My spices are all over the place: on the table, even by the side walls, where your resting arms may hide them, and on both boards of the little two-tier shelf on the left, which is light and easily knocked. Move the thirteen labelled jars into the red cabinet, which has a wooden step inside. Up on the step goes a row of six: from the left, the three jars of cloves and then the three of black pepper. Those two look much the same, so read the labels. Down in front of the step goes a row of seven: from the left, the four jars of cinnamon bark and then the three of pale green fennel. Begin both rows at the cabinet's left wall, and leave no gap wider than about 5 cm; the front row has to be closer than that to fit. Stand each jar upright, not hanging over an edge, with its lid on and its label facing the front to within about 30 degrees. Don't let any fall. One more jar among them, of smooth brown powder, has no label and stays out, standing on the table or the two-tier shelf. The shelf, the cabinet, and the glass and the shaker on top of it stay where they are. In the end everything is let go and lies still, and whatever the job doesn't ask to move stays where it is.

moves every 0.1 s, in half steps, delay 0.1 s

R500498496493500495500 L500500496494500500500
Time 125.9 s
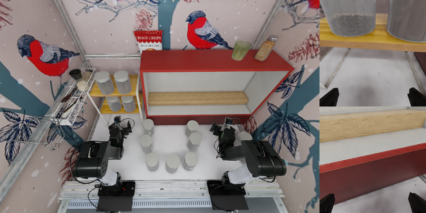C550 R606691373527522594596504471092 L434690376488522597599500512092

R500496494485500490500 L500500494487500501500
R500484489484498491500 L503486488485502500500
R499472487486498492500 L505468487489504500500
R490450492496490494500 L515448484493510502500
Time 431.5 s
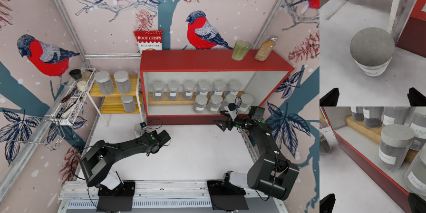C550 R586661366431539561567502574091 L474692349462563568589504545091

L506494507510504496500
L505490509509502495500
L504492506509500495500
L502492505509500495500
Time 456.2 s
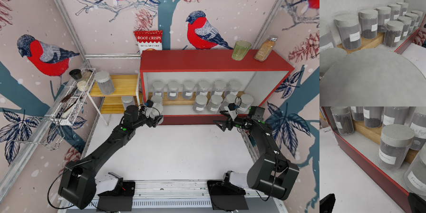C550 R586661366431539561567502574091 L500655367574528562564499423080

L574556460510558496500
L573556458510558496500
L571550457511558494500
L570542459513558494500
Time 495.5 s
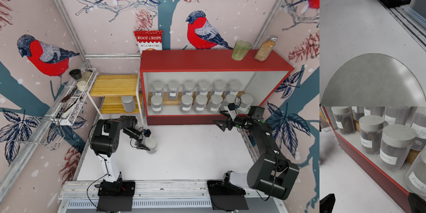C550 R586661366431539561566502575091 L488701338581551470466499406080

hold
hold
hold
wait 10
L499498502502500501514
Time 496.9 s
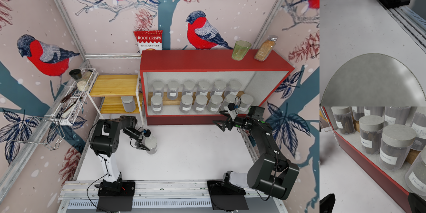C550 R586661366431539561566502575091 L488701338581551470466499406080

L499498502502500501512
L499498502502500501509
hold
hold
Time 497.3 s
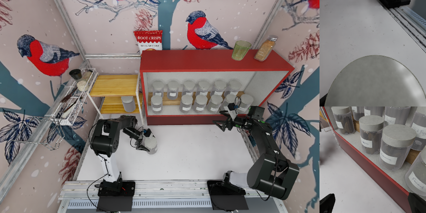C550 R586661366431539561566502575091 L488701338581551471466499406091

hold
R477510499503496499500 L495478507504500500500
R455520499507492498500 L491456512508500501500
R436528494507490498500 L487450510506500500500
R429526493509488499500 L486454503
R433520495509488499500 L483468495
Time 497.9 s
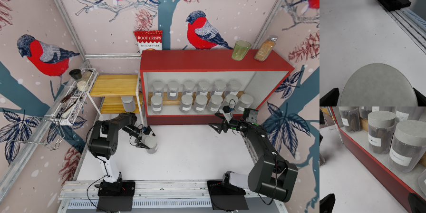C550 R577667363426538556561502579091 L488694340581551473466504406091

R435518496509488499500 L481474493496500505500
R433518495508488501500 L482470491493500506500
R432520492508488501500 L481466493493500506500
R432522492507488503500 L481458503496494505500
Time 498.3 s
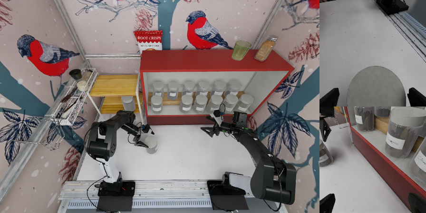C550 R565672360421537549553501585091 L486688340581552472466503406091

R431524494507488503500 L480456512499490504500
R431522494507488503500 L474458518497476503500
R431524494507488503500 L468464522496464500500
R431526494507490503500 L459470522494454500500
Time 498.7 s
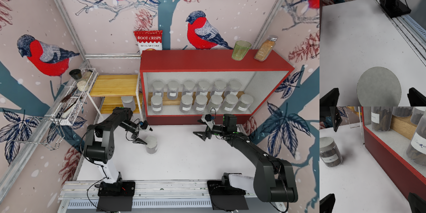C550 R553677356416535541544500590091 L483681343582553480474504404091

R429526493506490502500 L455476525493448497500
R430524492507490505500 L455478532493446495500
R430522492507490505500 L453478537495444496500
R431524490507490505500 L450480538498444495500
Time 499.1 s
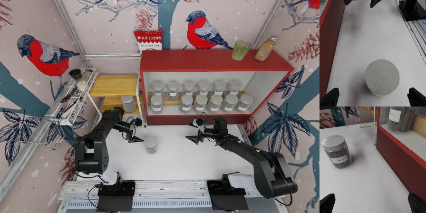C550 R542682353412534534536500593091 L476676345584554499497504400091

R429520489507490505500 L448480539498442495500
R429518489509492506500 L445482541498442495500
R430520487508492507500 L442482544499442497500
R431522483506492507500 L439484545499442497500
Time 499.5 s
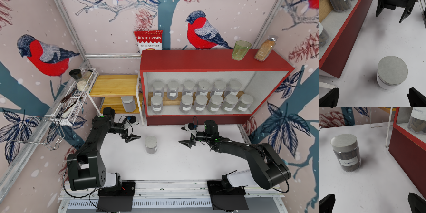C550 R531688348409533525527501596091 L469671348582553523525504403091

R429524483504492506500 L435484545501442498500
R425516488506492507500 L430484545501440498500
R421510492507492509500 L428484545503440499500
R422510495507492509500 L427482544503438499500
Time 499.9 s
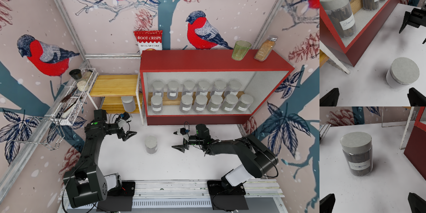C550 R519694342407532517518502598091 L460667352573551545551503414091

R420506496509492510500 L425480543504438500500
R421508494507492509500 L422478544507436498500
R422514491503490508500 L420476544509436499500
R447506498503494508500 L418476543510434497500
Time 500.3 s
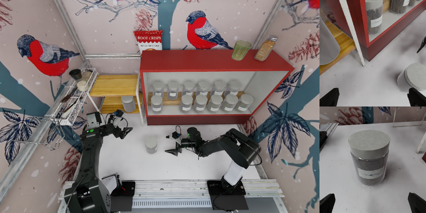C550 R506700337405531507509503600091 L450663355556550566575503434091

R468496509504500506500 L417472542512434498500
R486486514506504507500 L415470540514436497500
R488484515504504506500 L416468538514436497500
R489486513504504506500 L419468535516438498500
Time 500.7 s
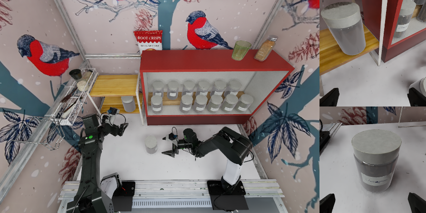C550 R504701337405530506507503600091 L442659358536547580590503457091

R489488513503504503500 L425468532518440498500
R492492510 L430468530518444498500
R493498506 L435468528517450500500
L442470527517456500500
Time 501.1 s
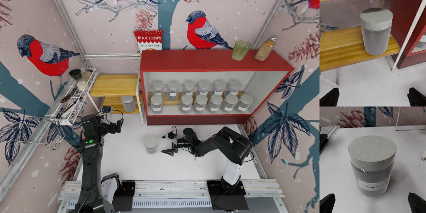C550 R503699339404528508509501600091 L434656359516544588598502481091

R500504500 L453484522511464500500
L461494517508472501500
L468502515504476500500
L471506514503478499500
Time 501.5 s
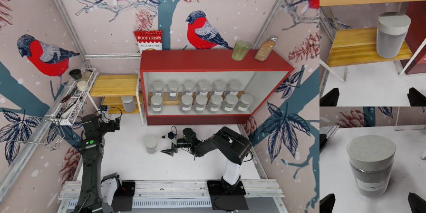C550 R502700339404528508509502600091 L430655360506544590600501493091

L473508513503480499500
L474510511500482500500
L477508510502486501500
L480506512504488501500
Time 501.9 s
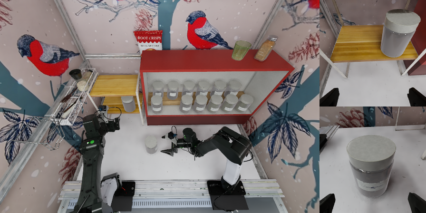C550 R502700339404528508509502600091 L429657360502546589600499498091

L482502512506490502500
L484502513505492504500
L484498513505492504500
L486498514505494504500
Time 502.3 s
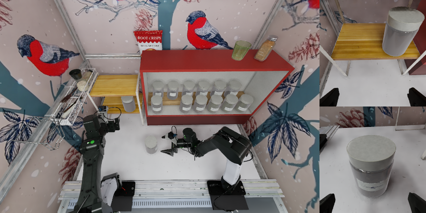C550 R502700339404528508509502600091 L429657360501546589600499499091

L486496514507494503500
L490494513507496503500
L494490510506498502500
L495488507
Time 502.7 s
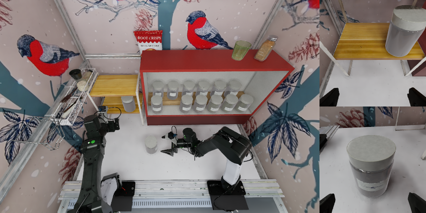C550 R502700339404528508509502600091 L427658361498546589600500502091

L499490504
L499490502
L500492500
L500494500
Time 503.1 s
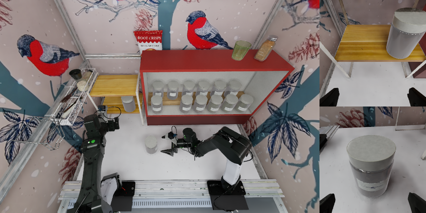C550 R503700339404528508509502600091 L427658361498545589600500502091

L502494501
L502494501
L502494501
L500494500
L500496500
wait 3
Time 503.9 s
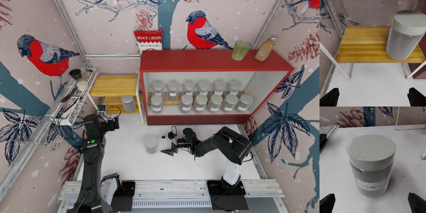C550 R503700339405529508509502600091 L427657362498544590600500502091

R475498509503500503500
R451496519505502504500
R434500519505502504500
R434506515
R444510510
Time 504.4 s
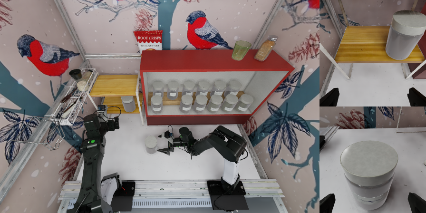C550 R496700340404528507507501600091 L427657362498544590600500502091

R450512512
R452510513499506502500
R451510511
R454512508
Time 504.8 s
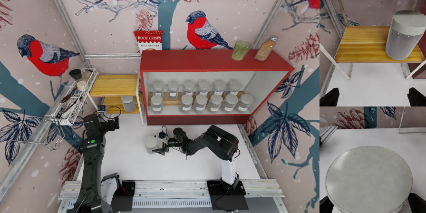C550 R487702341404528507507501600091 L427657362498544590600500502091

R457514505500502500500
R475516503498504499500
R493516502
R502516501497504497500
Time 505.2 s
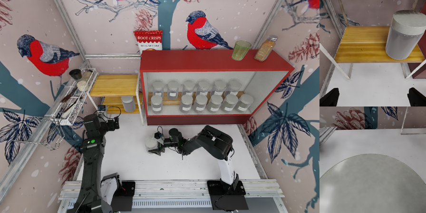C550 R483703341404528506507501600091 L427657362499544590600500502091

R503516499
R503516499499504497494
R503516499499504497494
R503516499499504497488
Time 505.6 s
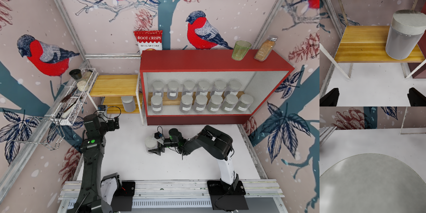C550 R483703341404528506507501600086 L427657362499545590600500502091

R503514499499504497488
R501514498499502497488
R501512498498502499488
R501512498496502499494
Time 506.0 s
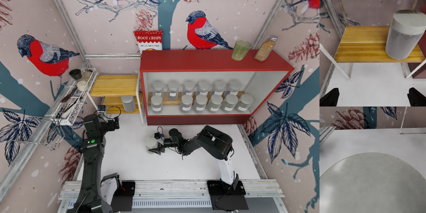C550 R483703341404528507507501600080 L427657362499545590600500502091

R501512496497502497494
R498496499497500497494
R495478502499500497504
R500466500
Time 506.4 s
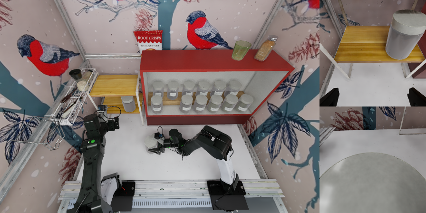C550 R482703341404527508508501600080 L427657362499545590600500502091

R505454498
R505454498
R503456499
R499456502504498506500
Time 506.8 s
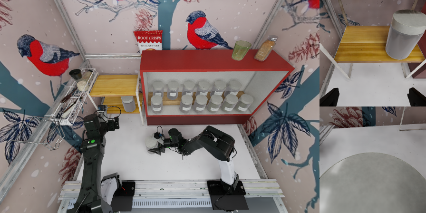C550 R483703340405531508509503600080 L427657362499545590600500502091

R497456503506498507500
R497456503506498507500
R497456503505498509500
R496460505507498509500
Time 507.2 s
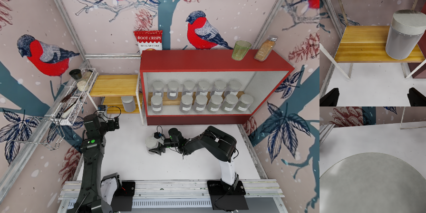C550 R484702340406533508510504599080 L427657362499545590600500502091

R494468504505498509500
R494480504504498506500
R497486503504498506500
R497488503504498506500
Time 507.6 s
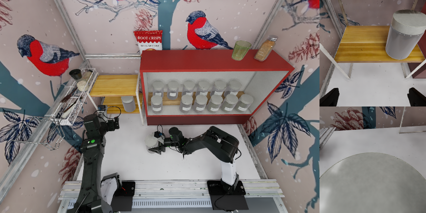C550 R484700340405531508509503600080 L427657362499545590600500502091

R495488502
R495490502
R497492503
R497496503
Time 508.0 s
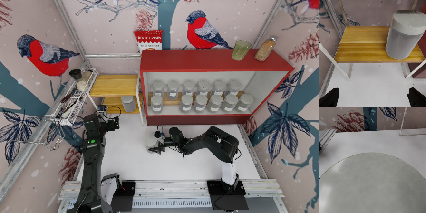C550 R483698340405529507508502600080 L427657362499545590600500502091

R497498503
hold
hold
R502504501
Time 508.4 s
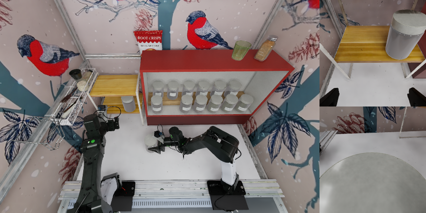C550 R483697340404528507508501600080 L427657362499545590600500502091

R502506501
R502506501
R500506500
R500506500
R500506500
R500506500
R514490514497518497500
R527472530496534494500
R539458543496548494500
R547446549497556497500
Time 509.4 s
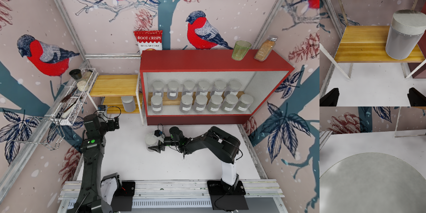C550 R485694343406529517518501598080 L427657362499545590600500502091

R550454552497558497500
R553470551494560493500
R554482547492560493500
R557484546492562493500
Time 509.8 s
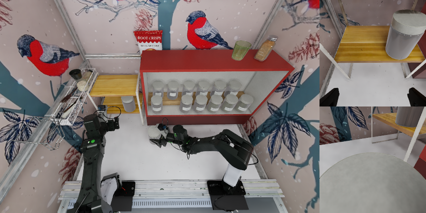C550 R489685350411527538539499592080 L427657362499545590600500502091

R556470548495562496500
R555456552497562501500
R557452553497562501500
R557450553499562502500
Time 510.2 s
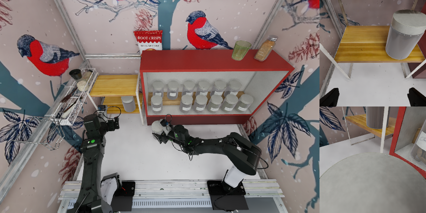C550 R496679358427528562565499576080 L427657362499545590600500502091

R560450550499562502500
R564452545499562502500
R567456542498564499500
R568456540498564499500
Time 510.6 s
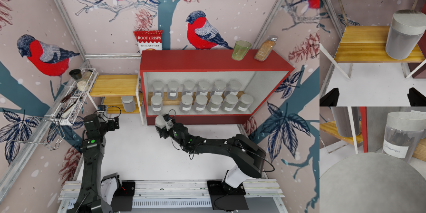C550 R503673365446528579583499556080 L427657362499545590600500502091

R569468538497564497500
R570478536496564494500
R572482535497564492500
R574484536497562492500
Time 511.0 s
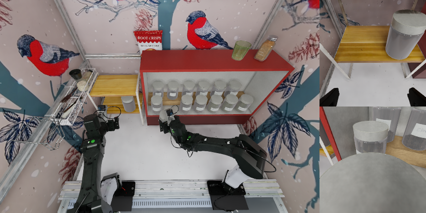C550 R510667371469528591595499532080 L427657362499545590600500502091

R573484540498560493500
R571488543497558492500
R558490549498550493500
R548486553498542493500
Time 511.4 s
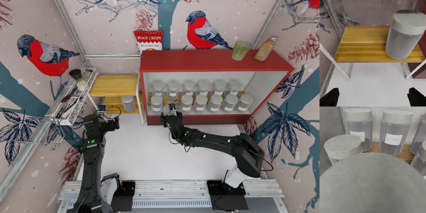C550 R515661377490527596599500510080 L427657362499545590600500502091

R535494563500528494500
R523500572500518496500
R521512577500512496500
R516516579498508495500
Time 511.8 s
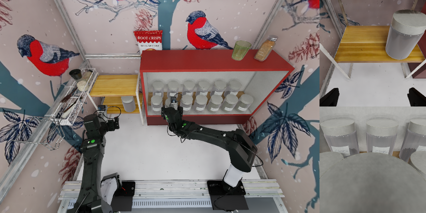C550 R519659388500526597600501500080 L427657362499545590600500502091

R512520578500506496500
R509518570
R505516552
R504518538
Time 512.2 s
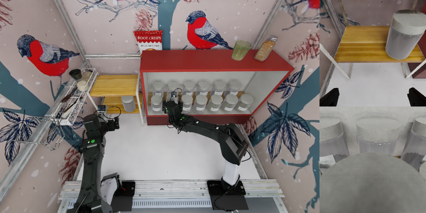C550 R521662400503527596600500497080 L427657362499545590600500502091

R503520531
R502518527501504496500
R503522519
R503520510499504497500
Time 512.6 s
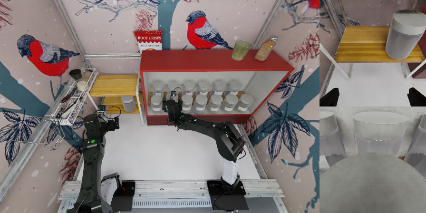C550 R520665403502527596600500498080 L427657362499545590600500502091

R503518503
R502520501499502497500
R503526499
R503532497495502496500
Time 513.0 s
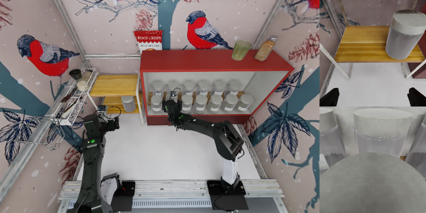C550 R520666403502527596600500498080 L427657362499545590600500502091

R503534497496502494500
R505532498496502494500
R505534498496502494500
R507534498496502494500
R505532498496502494500
R505532498496504494500
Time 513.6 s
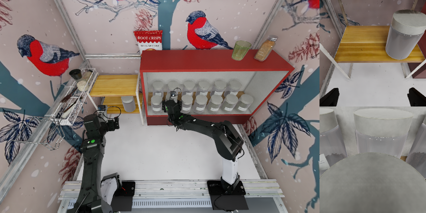C550 R520666403501527596600501499080 L427657362499545590600500502091

R505528498496504494500
R507516498
R509504499
R509498499
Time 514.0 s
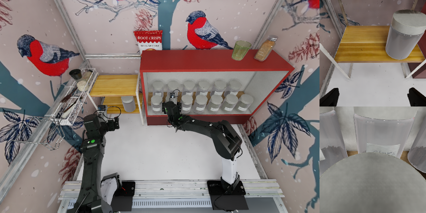C550 R520670403502529596600499498080 L427657362499545590600500502091

R507498498
R504498500
hold
hold
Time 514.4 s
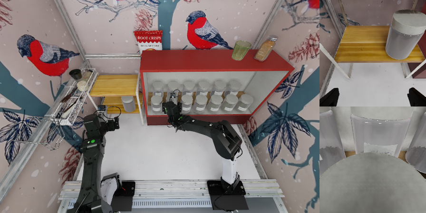C550 R521670403504528596600498497080 L427657362499545590600500502091

hold
hold
R500498500500498500514
R500498500500498500512
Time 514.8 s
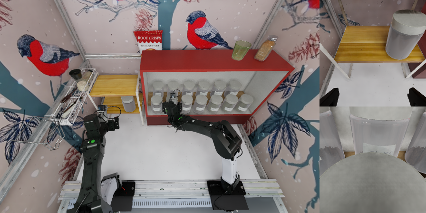C550 R521670403504528596600498496081 L427657362499545590600500502091

R498498499500498500509
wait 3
R504484480499500502500
R505468461500500504500
R508466447
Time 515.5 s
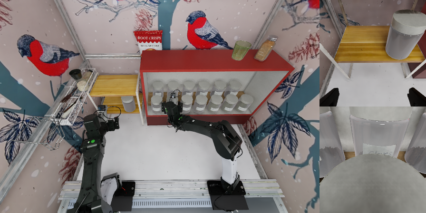C550 R521670403504528596600498497091 L427657362499545590600500502091

R505466439501502503500
R503476432
R507490429496506499500
R509498424493506497500
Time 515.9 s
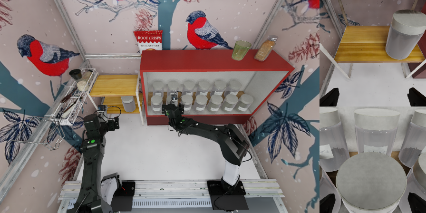C550 R521665393503527596600498498091 L427657362499545590600500502091

R508494419492506499500
R509492418492504499500
R511494418492504499500
R512498442494504500500
